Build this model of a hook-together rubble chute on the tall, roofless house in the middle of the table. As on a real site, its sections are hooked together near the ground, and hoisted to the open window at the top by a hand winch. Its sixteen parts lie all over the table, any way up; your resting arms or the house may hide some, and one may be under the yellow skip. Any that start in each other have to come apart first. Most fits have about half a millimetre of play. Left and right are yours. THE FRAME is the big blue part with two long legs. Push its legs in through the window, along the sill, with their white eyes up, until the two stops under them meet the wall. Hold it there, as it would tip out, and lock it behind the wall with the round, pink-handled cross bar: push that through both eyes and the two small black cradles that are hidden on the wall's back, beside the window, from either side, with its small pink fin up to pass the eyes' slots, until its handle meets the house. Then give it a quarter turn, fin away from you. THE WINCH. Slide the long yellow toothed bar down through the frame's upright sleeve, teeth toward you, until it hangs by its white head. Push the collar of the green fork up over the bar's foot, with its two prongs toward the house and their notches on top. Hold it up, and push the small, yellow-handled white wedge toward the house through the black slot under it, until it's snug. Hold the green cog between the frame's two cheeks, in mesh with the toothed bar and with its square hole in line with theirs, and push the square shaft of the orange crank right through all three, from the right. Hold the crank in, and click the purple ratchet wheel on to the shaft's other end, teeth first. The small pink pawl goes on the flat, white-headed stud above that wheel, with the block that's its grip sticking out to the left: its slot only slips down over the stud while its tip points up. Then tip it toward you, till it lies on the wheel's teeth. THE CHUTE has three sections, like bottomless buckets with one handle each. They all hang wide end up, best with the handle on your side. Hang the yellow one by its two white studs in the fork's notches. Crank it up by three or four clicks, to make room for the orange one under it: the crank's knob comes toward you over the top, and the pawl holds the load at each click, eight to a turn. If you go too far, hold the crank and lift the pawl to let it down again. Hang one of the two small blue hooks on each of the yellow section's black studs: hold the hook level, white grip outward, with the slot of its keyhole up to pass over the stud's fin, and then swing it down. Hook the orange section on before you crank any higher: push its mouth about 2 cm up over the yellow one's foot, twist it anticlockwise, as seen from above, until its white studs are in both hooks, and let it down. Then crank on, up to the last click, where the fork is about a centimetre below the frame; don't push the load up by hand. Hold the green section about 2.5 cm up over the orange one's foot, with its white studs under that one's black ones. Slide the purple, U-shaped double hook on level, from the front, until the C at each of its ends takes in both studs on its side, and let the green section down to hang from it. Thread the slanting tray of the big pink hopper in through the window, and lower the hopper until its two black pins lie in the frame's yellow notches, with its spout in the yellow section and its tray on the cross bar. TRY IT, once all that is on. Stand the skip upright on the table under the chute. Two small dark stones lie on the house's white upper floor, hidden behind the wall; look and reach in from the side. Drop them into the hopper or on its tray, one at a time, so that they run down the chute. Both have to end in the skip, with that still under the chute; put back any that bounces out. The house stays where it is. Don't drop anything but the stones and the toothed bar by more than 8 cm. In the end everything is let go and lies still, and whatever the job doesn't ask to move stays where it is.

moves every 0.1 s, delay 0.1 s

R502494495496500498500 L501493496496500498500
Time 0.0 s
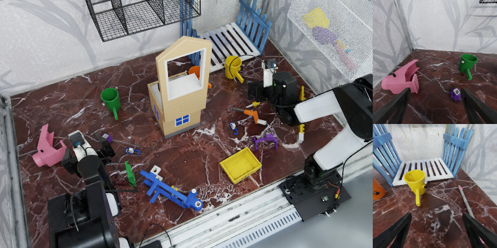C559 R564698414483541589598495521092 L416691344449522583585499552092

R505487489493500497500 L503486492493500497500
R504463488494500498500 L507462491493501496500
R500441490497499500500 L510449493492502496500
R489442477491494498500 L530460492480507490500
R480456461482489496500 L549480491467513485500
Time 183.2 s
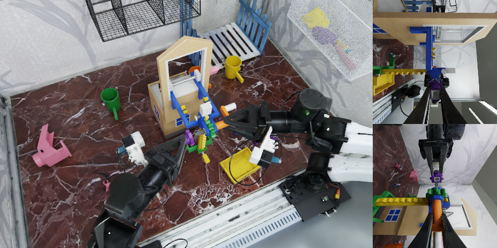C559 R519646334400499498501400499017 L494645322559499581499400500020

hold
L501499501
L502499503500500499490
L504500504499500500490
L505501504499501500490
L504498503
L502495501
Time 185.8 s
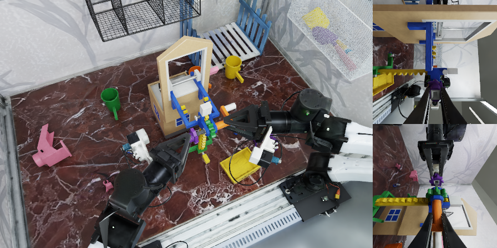C559 R519646334400499498501400499017 L497645324560500580499400500020

L501498503
L502498503
L503499503
L505501502499500500490
L503501501
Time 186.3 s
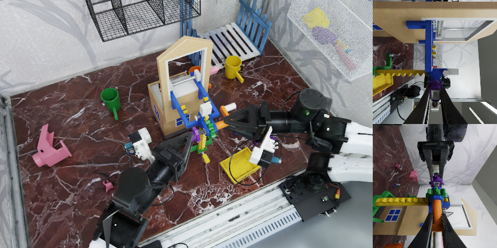C559 R519646334400499498501400499017 L498645325560500580499400500020

hold
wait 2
L501499502501499500490
L502498503
L504498504
L505498503
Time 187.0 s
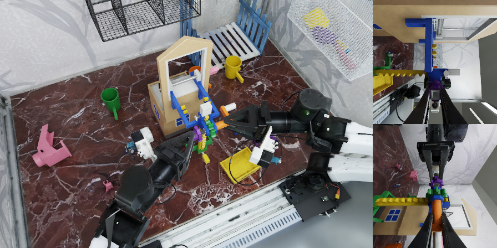C559 R519646334400499498501400499017 L499645325560500580500400501020

L505498503
L505498503
L505498504
L505498504
L506499503
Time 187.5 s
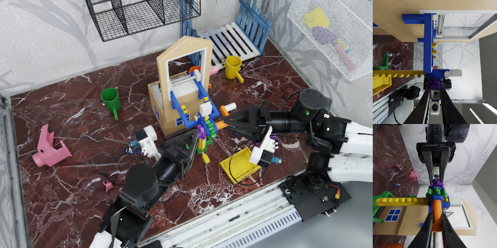C559 R519646334400499498501400499017 L501645326560500580500400501020

L507500502
L505500501
L504500502
L504500502
L504500502
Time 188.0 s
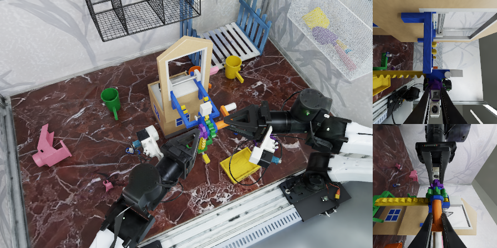C559 R519646334400499498501400499017 L502645327558500581500400501020

L504500501
L504500501
L504500502
L504501502
L504500502
L504500501
L504500502
L504501502
L504500502
R500501499500500499514 L502500501
R500501499500500499511 L500500500500500500490
R500501499500500499509 L500500500500500500514
R501498500 L499499500500500500511
R502496500 L500500500500500500510
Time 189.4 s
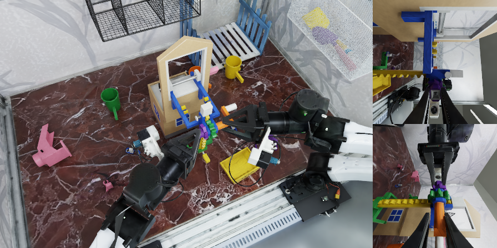C559 R518647333400501498499400500027 L502646327559501581500400501025

R502497500
R501498500
hold
hold
hold
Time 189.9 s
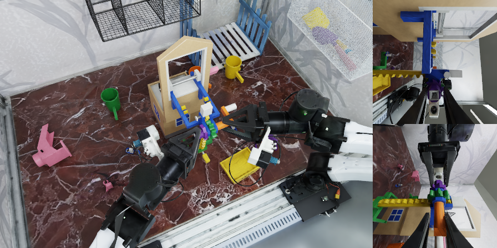C559 R518647334400501498499400500027 L502645327559500581500400501030

hold
hold
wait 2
R515504497500497499500 L490508488499500503500
R529509493498495497500 L481514475497500507500
R537504496500497499500 L473519481500497518500
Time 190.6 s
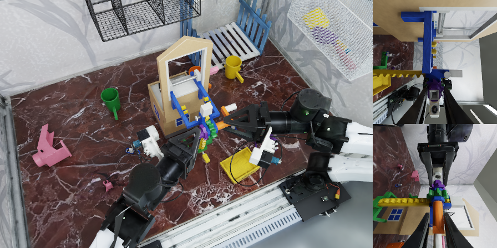C559 R521646334400500498500400500027 L501645325559500581500400500030

R536506497501499499500 L470525493502495530500
R521510497 L474539510500495540500
R508517496497496495500 L478544514497499544500
R499520495496495494500 L480541512497503544500
R498518496496496495500 L480540510496506544500
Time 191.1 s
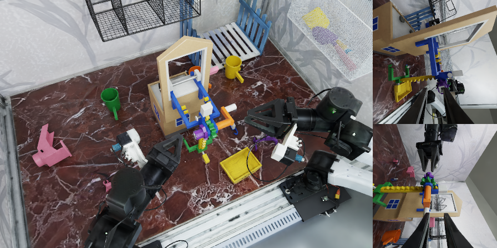C559 R532641335400495501505400495027 L490648325550513586531405496030

R498515497497497496500 L479541507496509543500
R498514498497497497500 L478540506495510543500
R498513498498498497500 L477541503494513542500
R498509499498499498500 L476540501493515542500
R499504500 L474539498492517541500
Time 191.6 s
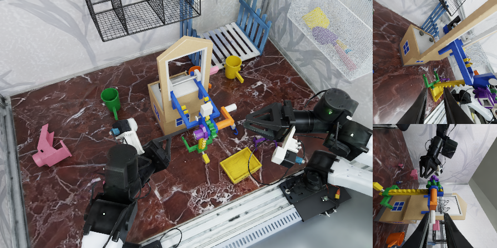C559 R532644333400498498502400497027 L482659330541538583570428499030

L473539496491519540500
L472538492489522538500
L471537490488524536500
L470536486486526534500
L470537483484528533500
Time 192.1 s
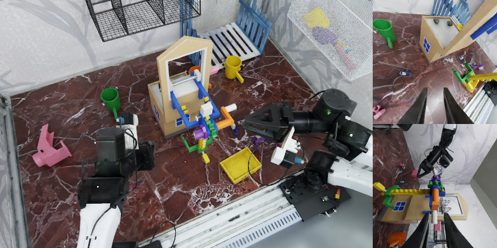C559 R532646334400499498501400498027 L468673333528567569595471489030

L470534480484530530500
L470534478482532529500
L469534475481533527500
L469532473480534525500
L468531471479534523500
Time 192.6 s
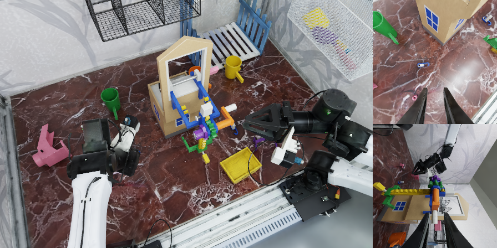C559 R532646334400499498501400498027 L456685330518586548592502461030

L468530470478534522500
L468528469477535520500
L468527467476536519500
L470525467476534517500
L472524466475533515500
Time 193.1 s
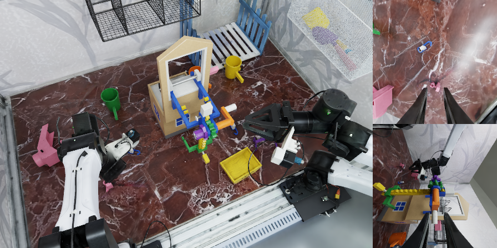C559 R532646334400499498501400499027 L443695325506597523569512428030

L479520470478525510500
L484517474481518506500
L491510478486511503500
L496505480489506500500
L500503482491503499500
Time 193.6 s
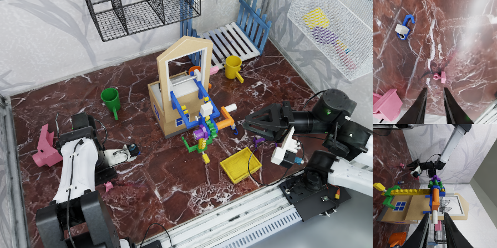C559 R532646334400499498501400499027 L436701321496600507547508412030

L502502482492502498500
L503503482492501497500
L503503482492500497500
L503503484492500497500
L503503487494500498500
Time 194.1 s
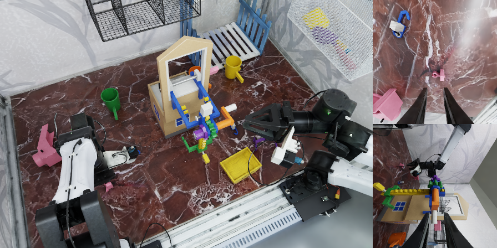C559 R532646334400499498501400498027 L435701320496600504545505411030

L503502491496500498500
L501501495
L501501498
hold
hold
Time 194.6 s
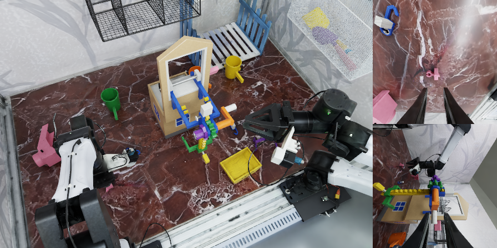C559 R532646334400499498501400498027 L435701317498600499545500411030

hold
L500503502502499501500
L500506504503499501500
L499513505503499501500
L498518506504500501500
L498522506503500501500
L498523506
L498521505
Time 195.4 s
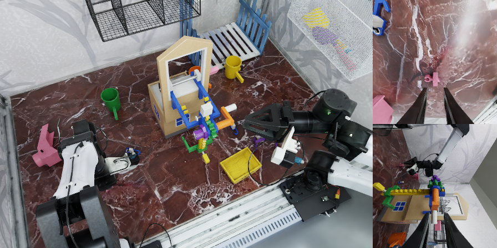C559 R532646334400499498501400498027 L436707316498600499545501411030

L499519504502499501500
L499513503
L500508501501499500500
L500504502
L500502501
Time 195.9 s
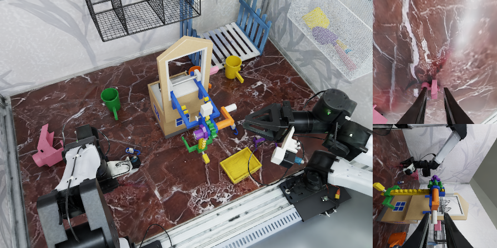C559 R532646334400499498501400498027 L436712316498600499545500411030

L500502501
L500502502
L500502502501499500490
L499502502501499500490
L500502502501499500473
L500502501500499500478
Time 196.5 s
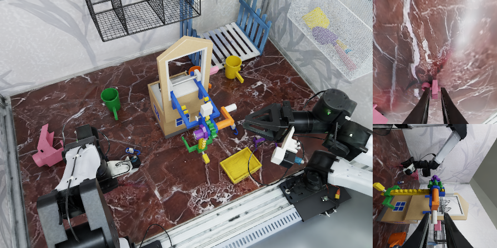C559 R532646334400499498501400498027 L436712317498600500545501411015

L500501500500500500491
L500501500500500500491
L500501500500500500491
L502493496498500499491
L503485493497500499491
L502478496498500499491
L500470502501500500491
L498473506503500501491
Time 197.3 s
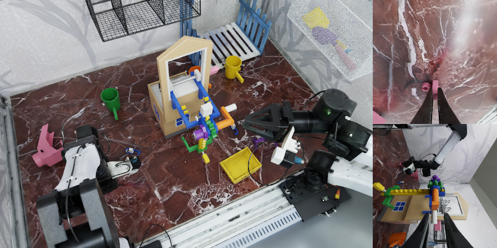C559 R532646334400499498501400498027 L436711315499600497545498411009

L499479504503500501491
L500486500
L501489499
L500489501
L500489501
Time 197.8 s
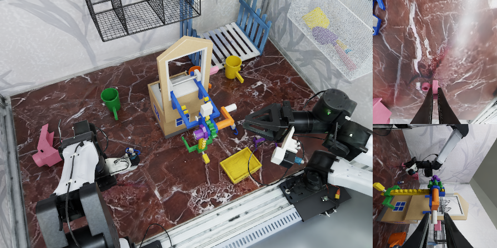C559 R532646334400499498501400498027 L436707316498600498545499411009

L500490502
L500492502
L500496501
hold
hold
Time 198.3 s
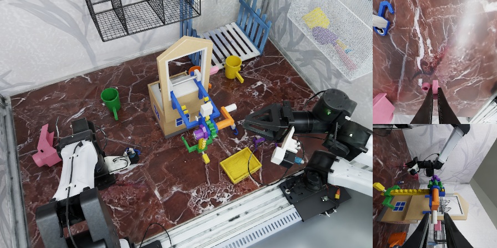C559 R532646334400499498501400498027 L436704317498600500545501411009

hold
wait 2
L506494512506492496491
L511487523512483492491
L514475535519476489491
L516467542523472486491
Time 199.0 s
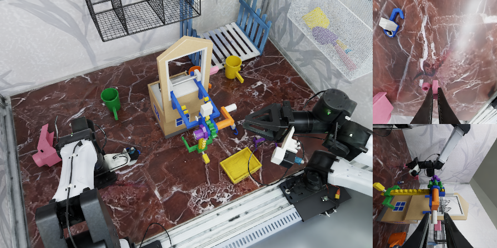C559 R532646334400499498501400498027 L437702319501600504553503415009

L517461546525471484491
L517459547526471483491
L519456545525471480491
L520452544525472479491
L523447543525474476491
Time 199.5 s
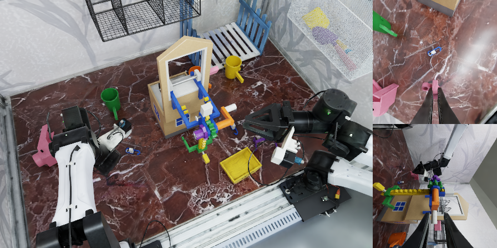C559 R532646334400499498501400498027 L442688332512593534581511442009

L524443543525476475491
L526439539525478472491
L527435537524480470491
L528430532524482468491
L530426529523485467491
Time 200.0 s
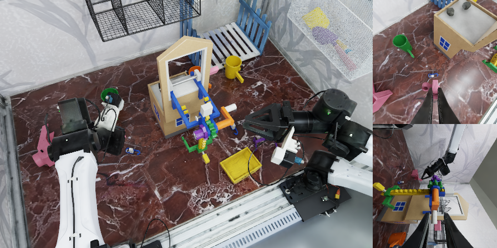C559 R532646334400499498501400498027 L450671342522578559595497468009

L531422523522488465491
L532419519522490464491
L534417513521493463491
L535415508520496462491
L536416503517500461491
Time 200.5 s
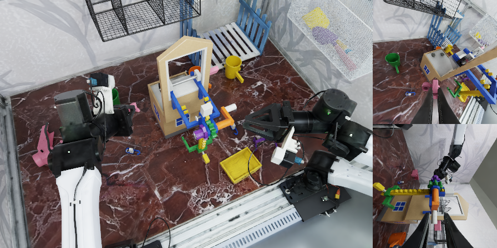C559 R532646334400499498501400498027 L462645347538548579589459481009

L537417498515502460491
L539423493511506460491
L541428488508509460491
L539448487501514463491
L539466486494518466491
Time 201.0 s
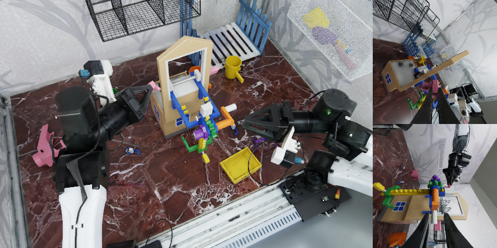C559 R532646334400499498501400498027 L476622344557518580559423475009

L537484487489521470491
L537497487485523473491
L535504488483523475491
L534506488483524477491
L532507487484523479491
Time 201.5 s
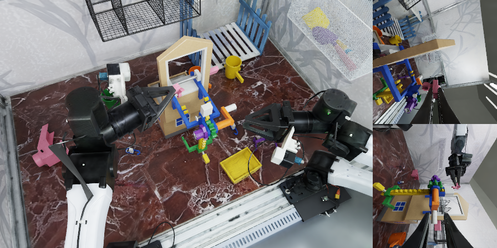C559 R532646334400499498501400498027 L489620338579507561521403484009

L530507486485522482491
L521514490490515488491
L513520495495509493491
L507515499500504497491
L504506501504502498491
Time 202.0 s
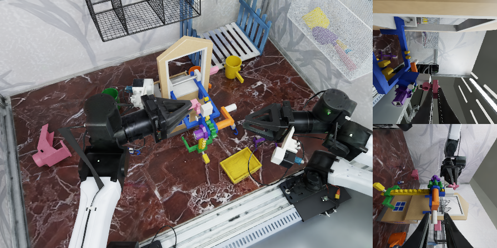C559 R532646334400499498501400498027 L498628335591503542501400506009

L503497501506501499491
L502496501507501500491
L502498502506501500491
L502498502506501500491
L502499502506500500491
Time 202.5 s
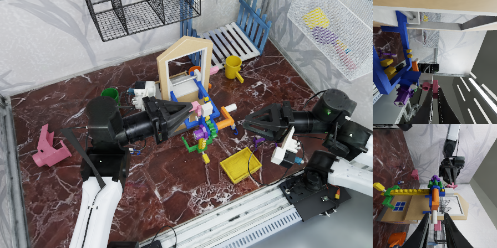C559 R532646334400499498501400498027 L498629335591502541500400505009

L501499501504500500491
L501498501503500500491
L500498501
hold
hold
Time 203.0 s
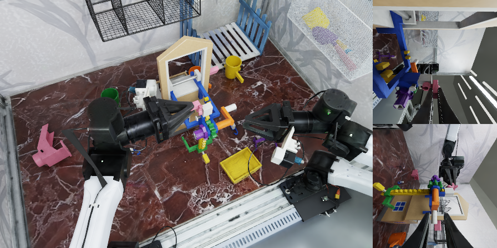C559 R532646334400499498501400498027 L499628335591500540500400501009

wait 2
L499502500501501500491
L499503499502502501491
L499506500
L499507500500502501491
L499506500
